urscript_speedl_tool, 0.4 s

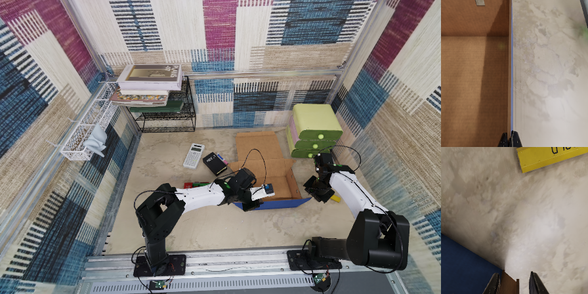R 390 796 357, 9 99 11, 64 2 -77, 28. L 153 791 326, 71 71 3, 6 -2 -100, 2. Camera 883, -2 78 63, 100 3 0

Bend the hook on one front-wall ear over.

speedl(in_tool([0.001, -0.002, 0.000, 0.00, 0.00, 0.00]), a=5) # right
rq_move(178) # right
speedl(in_tool([0.000, 0.000, 0.000, 0.00, 0.00, 0.00]), a=5) # left
rq_move(255) # left
